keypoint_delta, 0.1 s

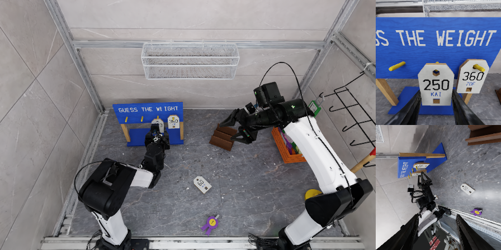R 152 573 452, -67 70 22, 63 71 -32, 64. L -129 712 565, -6 3 100, 100 0 6, 51. Camera 891, 1 77 64, 100 -1 0

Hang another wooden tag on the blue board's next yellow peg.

R500500500497496501503503499 L500500504459499497542499502
